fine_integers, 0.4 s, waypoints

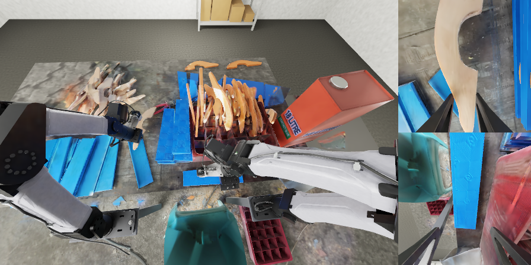R 140 -127 124, 0 0 -100, 100 2 0, 91. L 362 272 61, 26 -8 -96, -27 -96 0, 39. Camera 66 5 690, 43 -7 -90, -9 -100 4
13961,-12716,12431,-22039,-22384,72,9114,36190,27187,6055,30433,-4198,4196,3903

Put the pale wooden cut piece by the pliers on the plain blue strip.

13950,-12726,12428,-22040,-22383,87,9164,24546,25551,7220,31052,4194,5208,1800
